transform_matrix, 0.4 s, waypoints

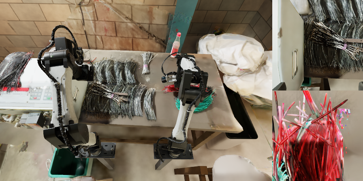R 391 -281 67, -5 -9 -100, 100 -9 -4, 42. L 272 257 312, 45 1 -89, 0 -100 -1, 94. Camera -187 -4 877, 56 0 -83, 1 -100 1
right matrix: 0.084 0.995 -0.047 0.391 0.992 -0.088 -0.087 -0.281 -0.090 -0.039 -0.995 0.067; gripper: 0.042
left matrix: 0.891 0.005 0.453 0.272 0.000 -1.000 0.011 0.257 0.454 -0.009 -0.891 0.312; gripper: 0.094

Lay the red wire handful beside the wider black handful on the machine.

right matrix: 0.651 0.758 -0.052 0.369 0.758 -0.652 -0.010 -0.241 -0.042 -0.033 -0.999 0.116; gripper: 0.031
left matrix: 0.889 -0.004 0.459 0.272 -0.008 -1.000 0.007 0.253 0.459 -0.010 -0.889 0.311
